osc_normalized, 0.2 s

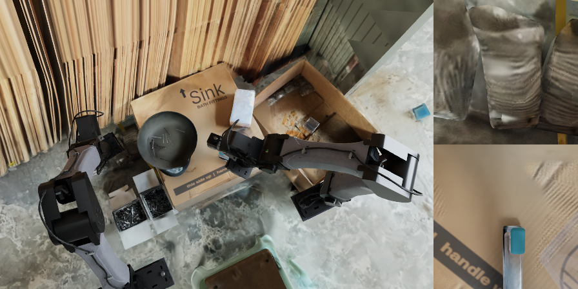R 210 -94 247, 28 24 -93, 65 -76 0, 45. L 426 254 142, 27 -1 -96, 17 -98 6, 59. Camera 34 40 1243, 23 -10 -97, -42 -91 0

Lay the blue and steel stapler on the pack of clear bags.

[0.009, 0.009, -0.042, 0.000, -0.005, 0.002, 0.01, 0.000, 0.000, 0.000, 0.000, 0.000, 0.000, -0.28]
